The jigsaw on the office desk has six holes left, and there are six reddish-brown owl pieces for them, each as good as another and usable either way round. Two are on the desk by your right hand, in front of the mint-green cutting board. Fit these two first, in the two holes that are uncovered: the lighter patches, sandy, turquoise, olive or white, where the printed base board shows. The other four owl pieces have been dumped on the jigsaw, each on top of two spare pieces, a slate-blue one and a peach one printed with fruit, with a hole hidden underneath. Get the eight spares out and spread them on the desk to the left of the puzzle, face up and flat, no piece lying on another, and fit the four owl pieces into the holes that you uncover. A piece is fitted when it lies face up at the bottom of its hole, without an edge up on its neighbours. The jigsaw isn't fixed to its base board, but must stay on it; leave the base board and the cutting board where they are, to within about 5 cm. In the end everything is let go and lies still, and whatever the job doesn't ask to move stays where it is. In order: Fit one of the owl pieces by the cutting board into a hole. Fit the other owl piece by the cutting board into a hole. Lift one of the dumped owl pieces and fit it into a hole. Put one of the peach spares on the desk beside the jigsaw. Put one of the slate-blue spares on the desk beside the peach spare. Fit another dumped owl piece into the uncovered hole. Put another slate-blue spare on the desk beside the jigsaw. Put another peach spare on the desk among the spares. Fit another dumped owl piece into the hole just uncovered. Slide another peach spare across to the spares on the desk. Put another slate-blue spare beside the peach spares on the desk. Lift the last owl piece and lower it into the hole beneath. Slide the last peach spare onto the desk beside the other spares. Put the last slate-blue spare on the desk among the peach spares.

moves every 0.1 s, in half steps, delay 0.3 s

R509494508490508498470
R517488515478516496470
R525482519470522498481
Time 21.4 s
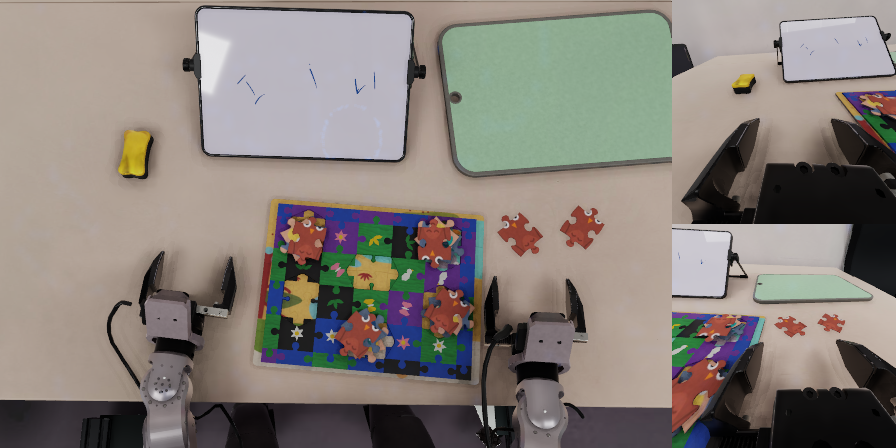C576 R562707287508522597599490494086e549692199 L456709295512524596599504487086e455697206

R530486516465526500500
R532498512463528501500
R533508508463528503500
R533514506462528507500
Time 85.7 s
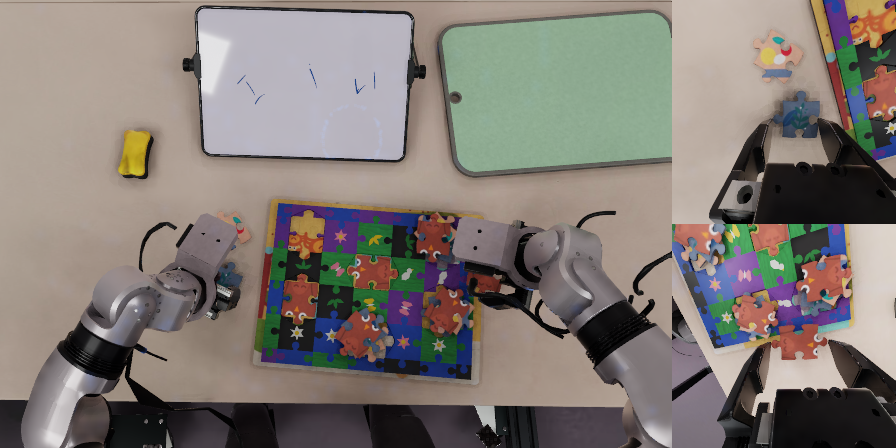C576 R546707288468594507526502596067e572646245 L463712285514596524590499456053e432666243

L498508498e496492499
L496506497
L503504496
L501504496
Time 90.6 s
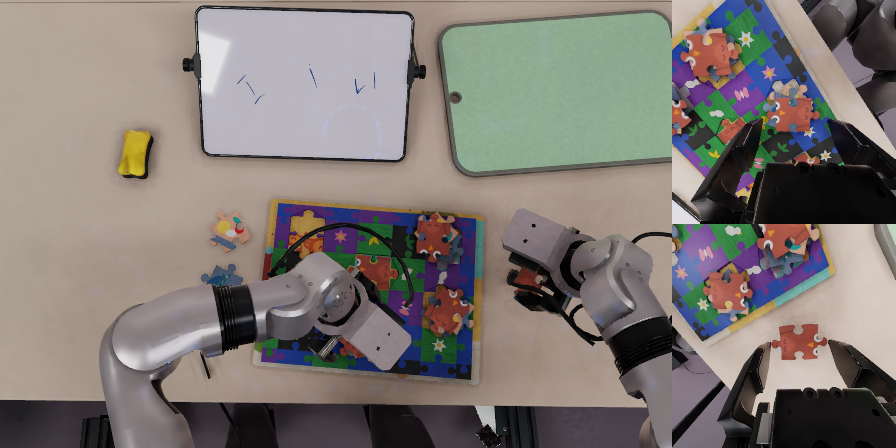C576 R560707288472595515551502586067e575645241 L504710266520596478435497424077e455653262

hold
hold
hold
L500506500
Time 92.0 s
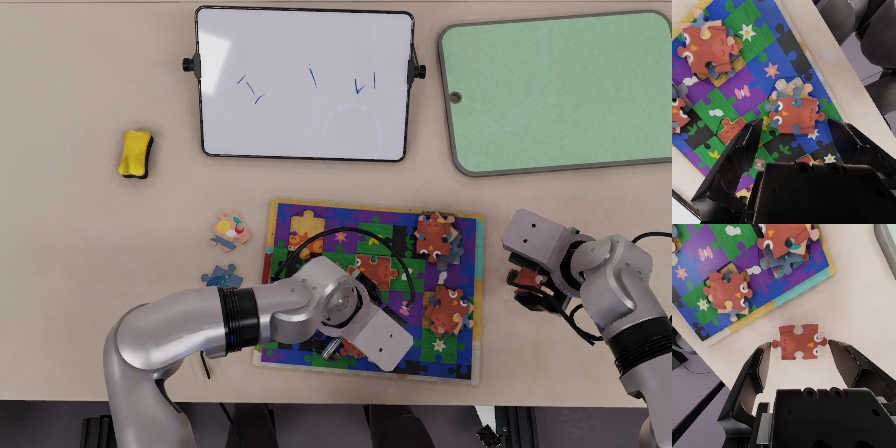C576 R560707288472595515551502586067e575645241 L505712266520596482436499423077e456654262

L499504496
hold
hold
hold
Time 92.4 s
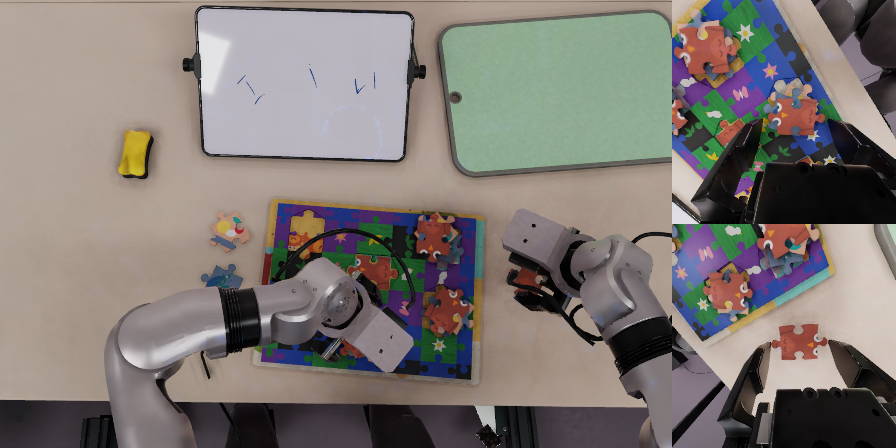C576 R560707288472595515551502586067e575645241 L505712266520596482436499423077e456654262

L500502498500500500494
L500500498500500500494
L500500500500500502487
L500500500500500502487
L500500500500500500487
L500500500500500500487
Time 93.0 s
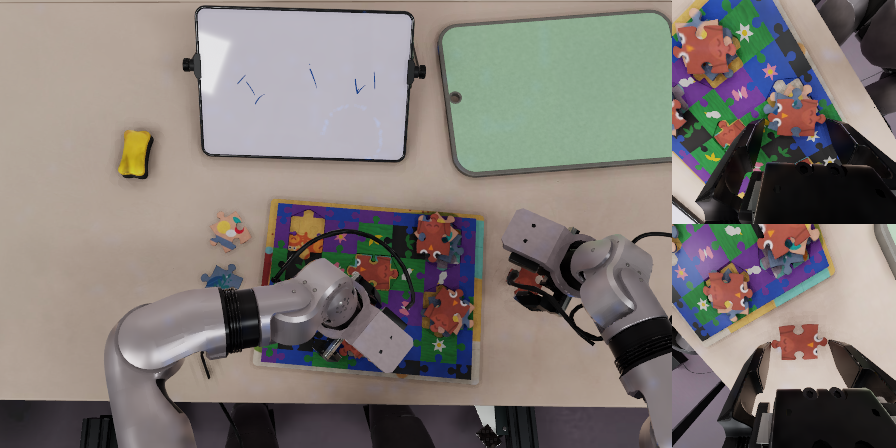C576 R560707288472595515551502586067e575645241 L505713266520596482436499423071e456655262

L500500502500500500494
L500500502500500500494
L500500500500500500494
L500500500500500500504
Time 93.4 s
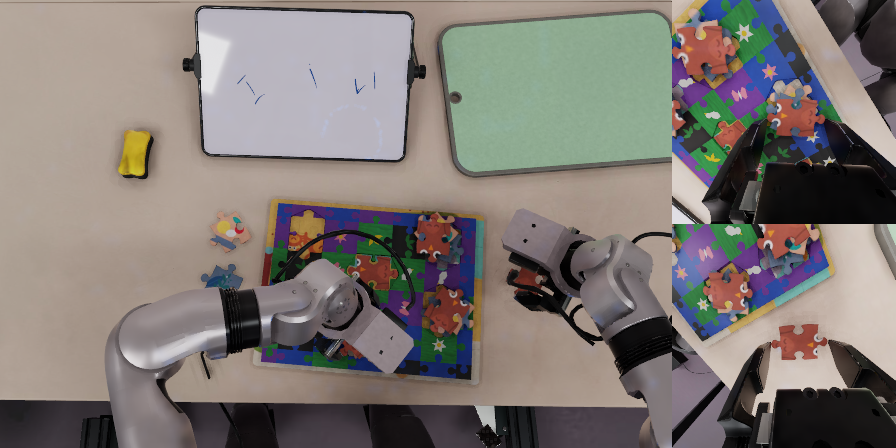C576 R560707288472595515551502586067e575645241 L505713266520596482436498423067e456655262

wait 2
L500490500
L500480500
L487470526500486500500
L477466549498474498500
L479474545498476498500
L476486553500474498500
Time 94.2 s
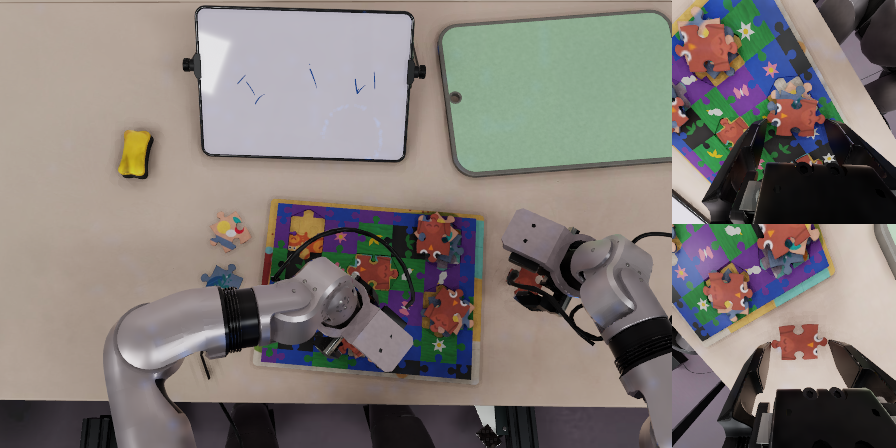C576 R560707288472595515551502586067e575645241 L504711267519597482437498423067e456654262

L473496560500468498500
L476498551500474498500
L474500550498472498500
L471502558498468498500
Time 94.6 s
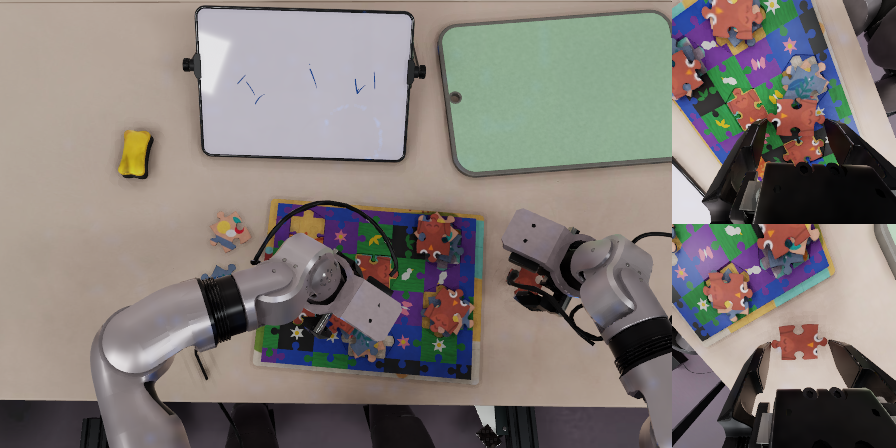C576 R560707288472595515551502586067e575645241 L500708275521597485449498414067e454652262

L477502549498474498500
L477502547500476498500
L479502545501476496500
L477504549500474498500
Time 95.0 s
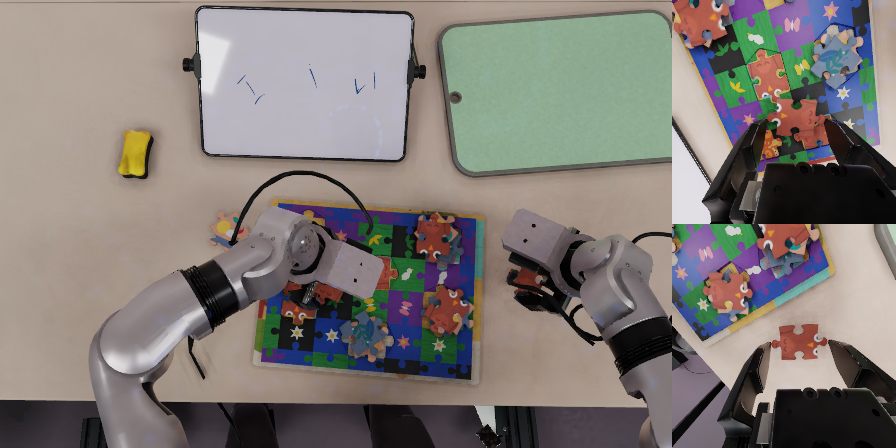C576 R560707288472595515551502586067e575645241 L496709284524597489465498406067e453653261

L484502532498484498500
L487502526498486498500
L487504524500486498500
L487504524500486498500
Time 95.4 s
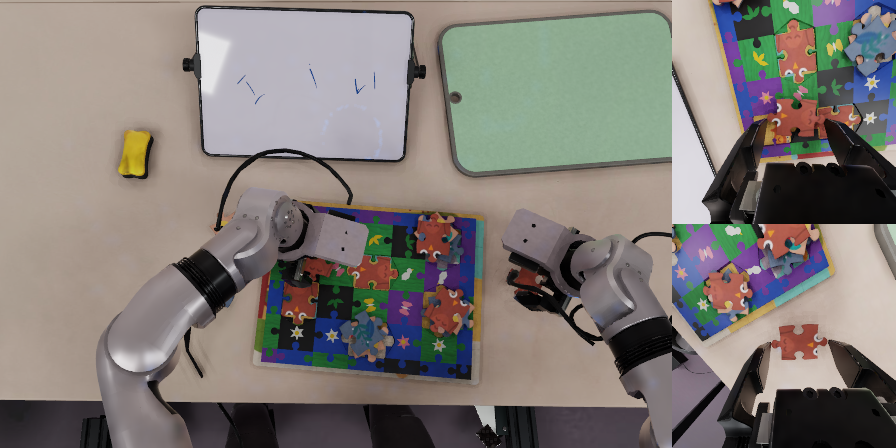C576 R560707288472595515551502586067e575645241 L493710291525596492477498403067e454654262

L488502520500488498500
L490502519500490500500
L491502517500492500500
L491504517500492500500
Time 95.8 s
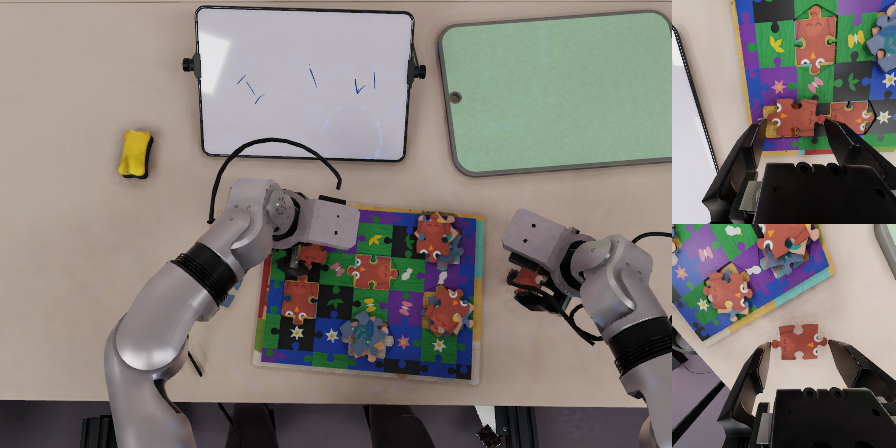C576 R560707288472595515551502586067e575645241 L491710295526596494485498401067e456655262

L489504516500492500500
L492502513500494500500
L495500507
L495500503
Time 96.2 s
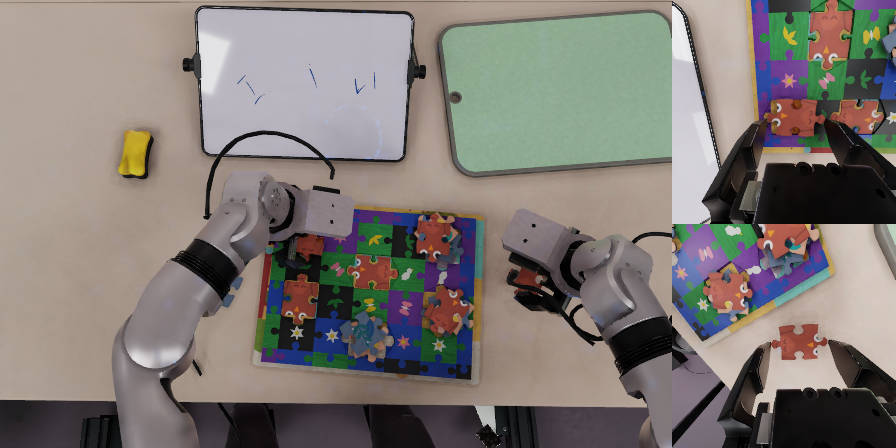C576 R560707288472595515551502586067e575645241 L490711298527596495490498401067e458656262

hold
hold
L498504502
L497508504500498500500
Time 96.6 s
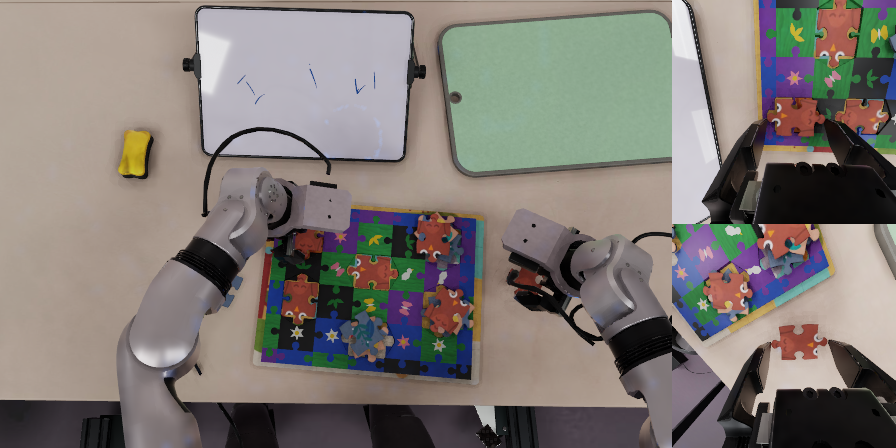C576 R560707288472595515551502586067e575645241 L489711299527596496491498400067e459656262

L499510504
L497510504
L498508502
L498508502
L500506502
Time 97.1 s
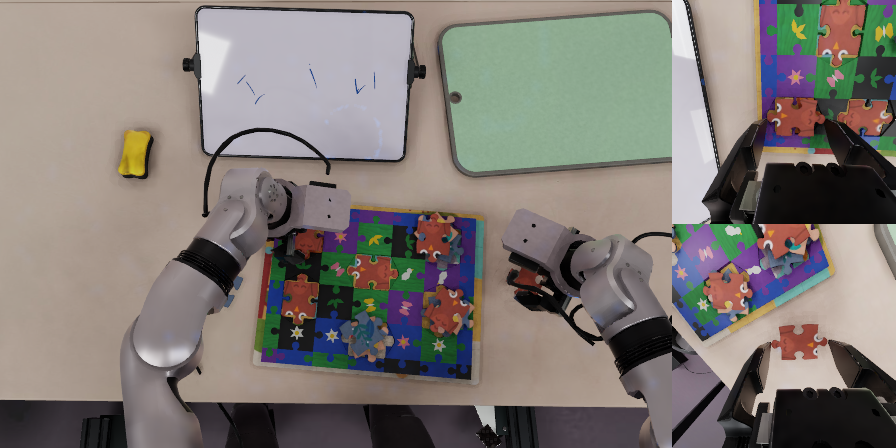C576 R560707288472595515551502586067e575645241 L489712299528596496492498400067e459657263

L500504502
hold
hold
hold
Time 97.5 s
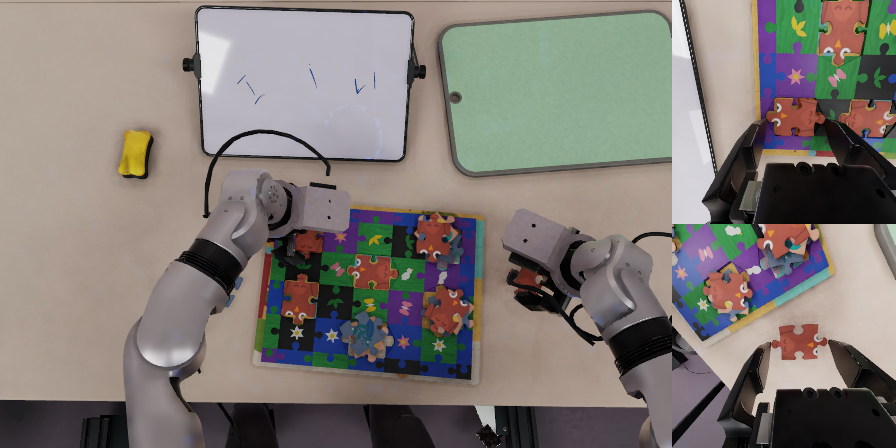C576 R560707288472595515551502586067e575645241 L489713299528596495492497400067e460658262

hold
R516496499500510500500 L498500502502498502514
R531492498500518500500 L498500502500498500510
R541496497500526502500 L498486500500498500506
R543506498500526502500 L500472500
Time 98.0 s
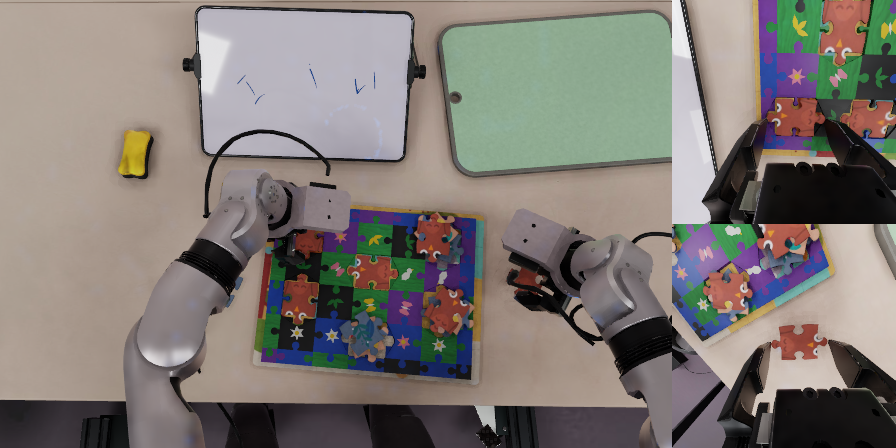C576 R560707288472595515551502586067e575645241 L489714299528596496492498400069e460658262

R529508499500518502500 L512460482500516500494
R514504501500510500500 L529456463500532500494
L538460448498544500489
L541466443498546500492
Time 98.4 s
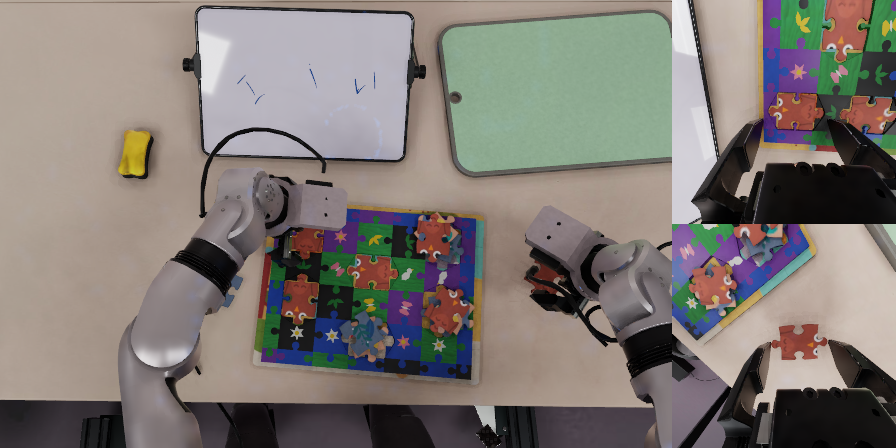C576 R567707287474595518562502579067e575645239 L488711300527596497493499400076e458656262

L539480444498546500495
L537492444500546498500
L536502446500548498500
L538504446500548498500
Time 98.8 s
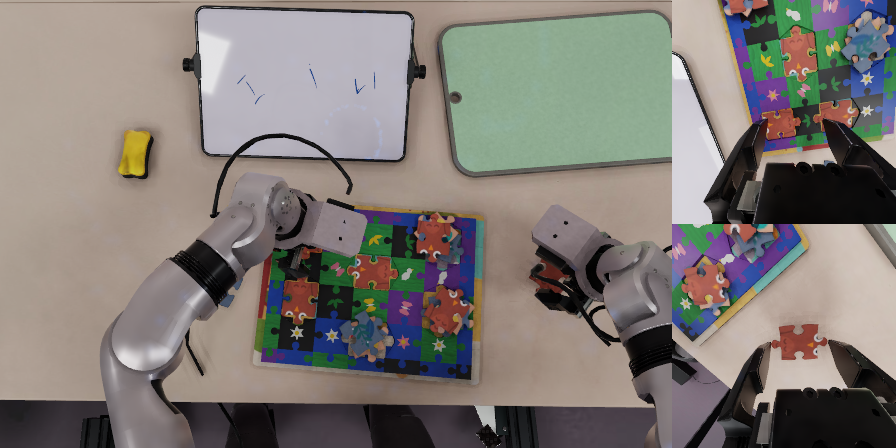C576 R568707288475595519564501577067e575645239 L493705292525596490470498405065e456652262

L538506448500546500500
L538506446500546500500
L534506449500544498500
L530506457500540498500
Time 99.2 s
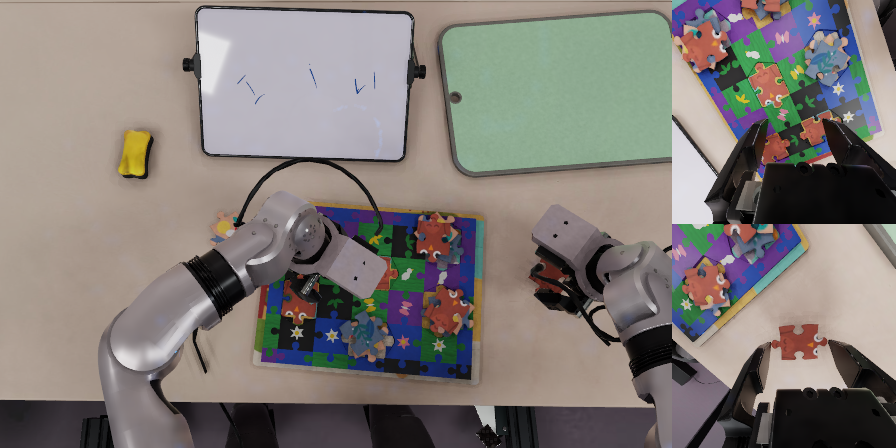C576 R568707288475595519564501577067e575645239 L498706282522596482445497416065e456652262

L525504464500532498500
L522506469500526500500
L517506477500520500500
L516504481500516498500
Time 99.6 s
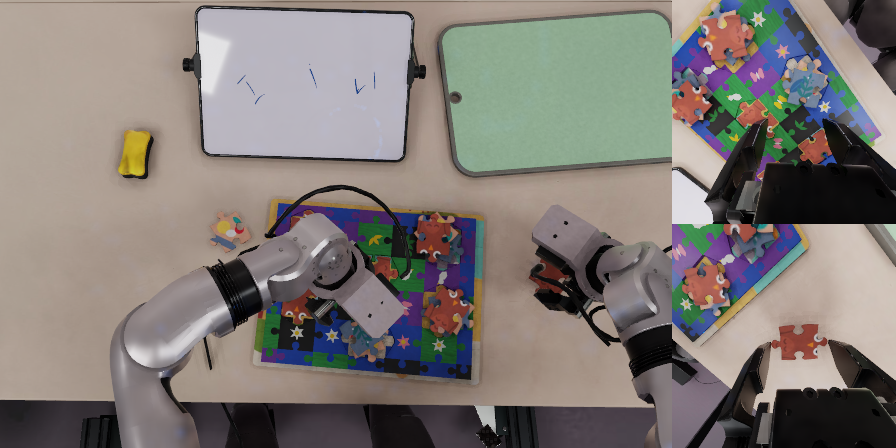C576 R568707288475595519564502577067e575645239 L503708274517596477427497432065e458653263

L511504484500514498500
L511504484500514498500
L513506482500514500500
L512506482500512500500
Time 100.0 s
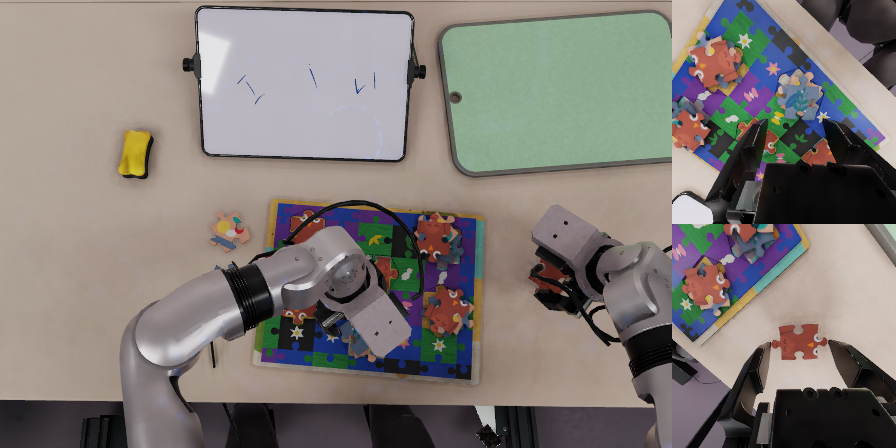C576 R568707288475595519564502577067e575645239 L505709271514596475420497441065e460653263

L508504487498508498500
L505500493
L507500495e504492501
L505498497e506490501
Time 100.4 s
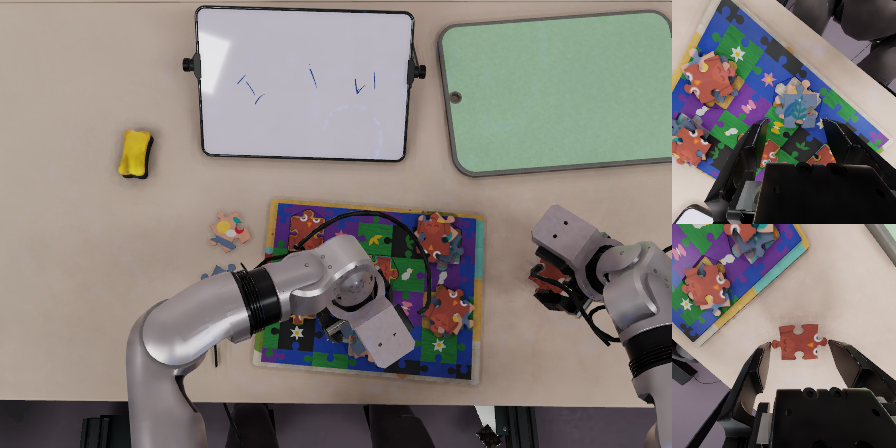C576 R568707288475595519564502577067e575645239 L506710269512596475416496447065e462654263

L505498497
L505496497
L504496499
L504498499
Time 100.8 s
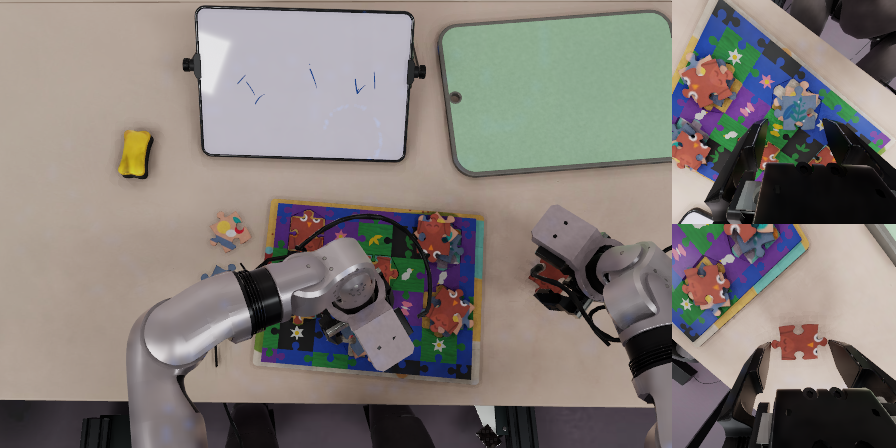C576 R568707288475595519564502577067e575645239 L506710268512596475414497448065e462653263

hold
hold
hold
hold
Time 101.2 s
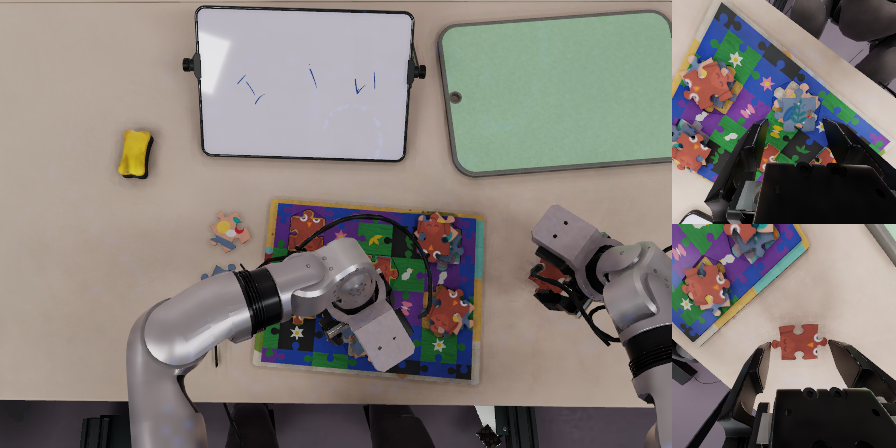C576 R568707288475595519564502577067e575645239 L506710268513596474415497448065e462653263

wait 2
L498506500502498500500
L498510498504494501500
L498514498504494501500
L496516497504494503500
L496514497
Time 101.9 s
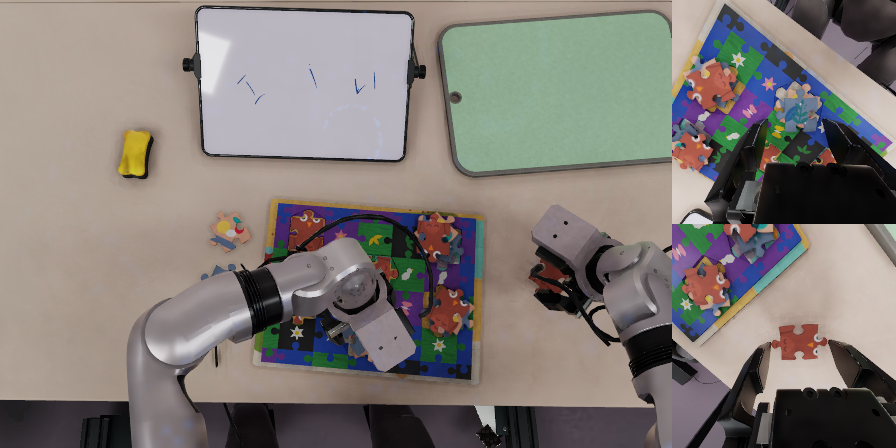C576 R568707288475595519564502577067e575645239 L507710268514596475415498447065e462653263

L497514495
L497512495
L497510495
L496508497
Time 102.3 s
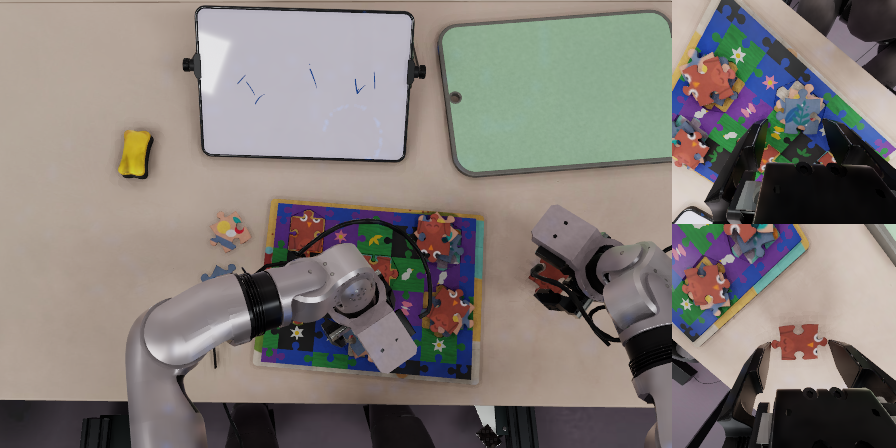C576 R568707288475595519564502577067e575645239 L507712268514596477417499444065e462653263

L496506497
L496506497
L498504498
L498504498
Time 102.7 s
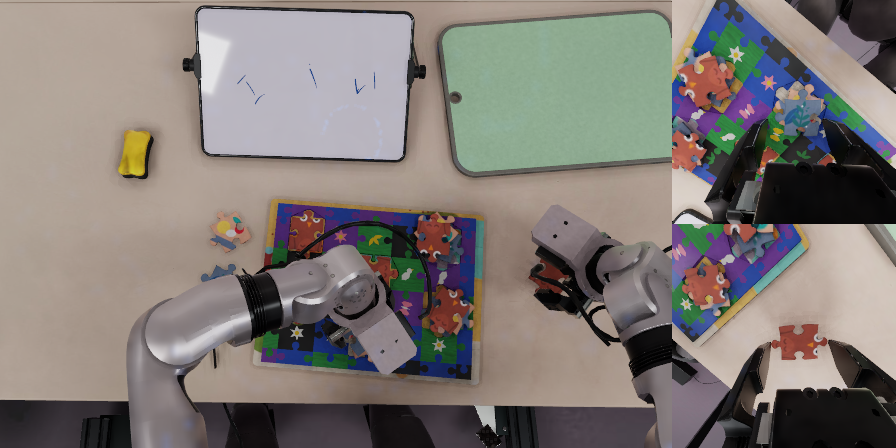C576 R568707288475595519564502577067e575645239 L507713268514596477417499444065e462653263

hold
hold
hold
hold
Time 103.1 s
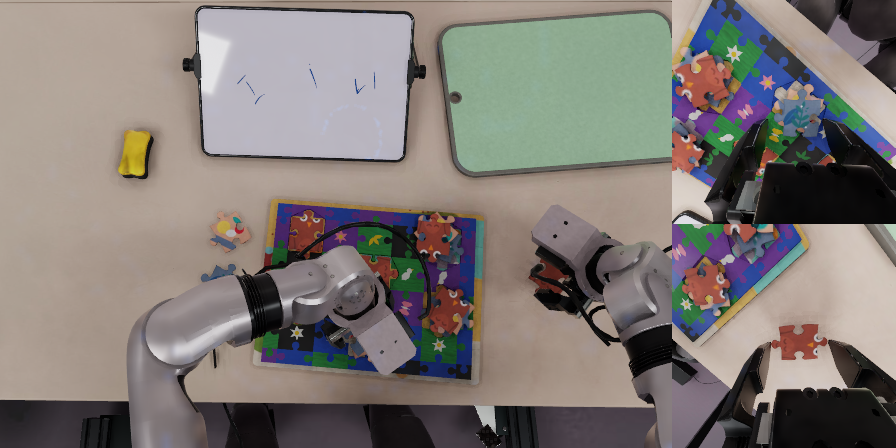C576 R568707288475595519564502577067e575645239 L507713268514596477417498444065e462654263

L500500500500500500494
L500500500500500500494
L500500500500500500487
L500500500500500500487
L500500500500500500487
L500500500500500500487
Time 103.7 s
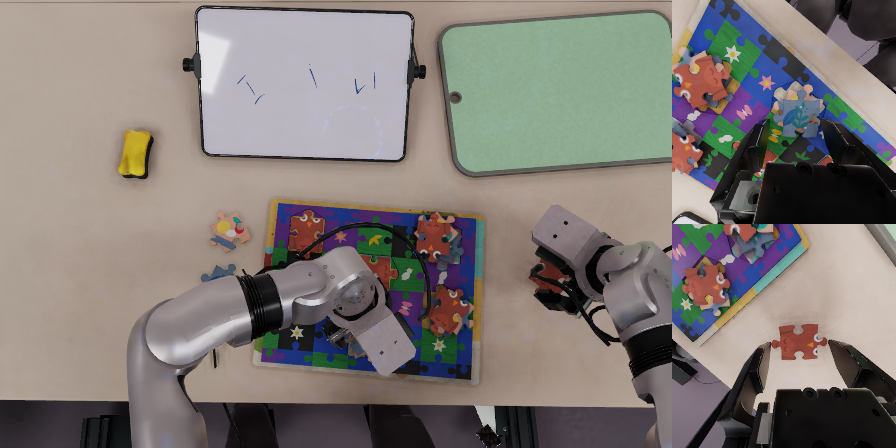C576 R568707288475595519564502577067e575645239 L507713267513596477417498444058e462654263

L500500500500500500494
L500500500500500500494
L500500500500500500494
L500500500500500500504
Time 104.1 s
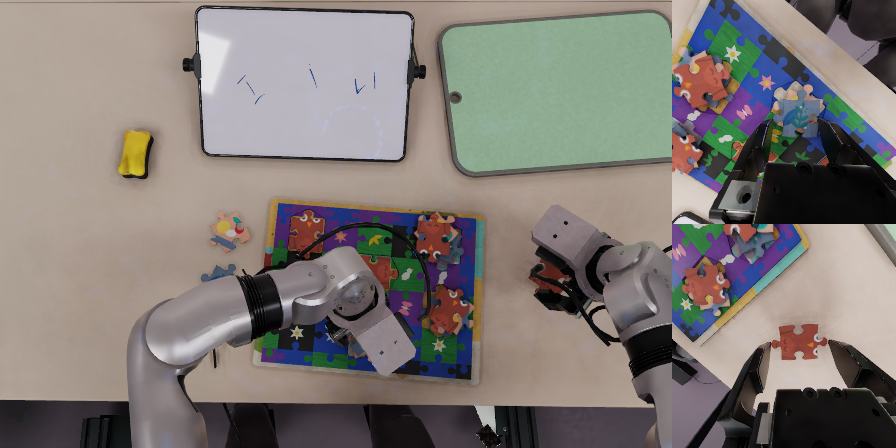C576 R568707288475595519564502577067e575645239 L507713267513596477417498444052e462654263

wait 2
L500488500
L500474500
L471470501
L443472500498498498500
L434478496
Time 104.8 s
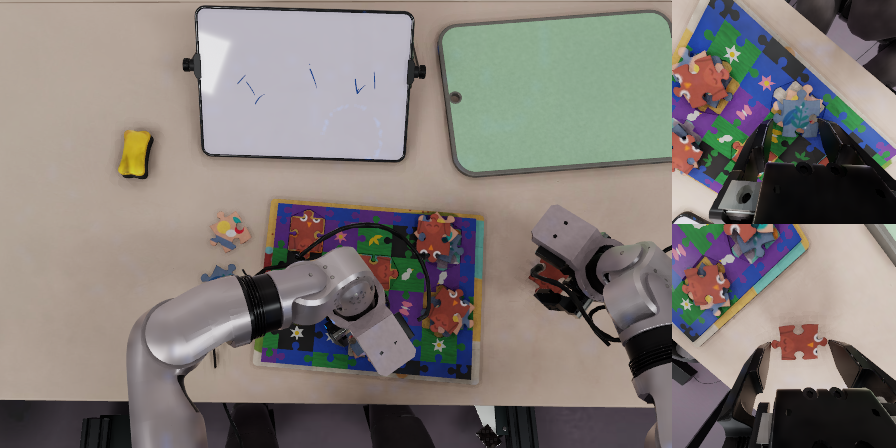C576 R568707288475595519564502577067e575645239 L506713267513596477417498445053e461653263

L435488490498500498500
L429498489
L432502492
L430504491498502500500
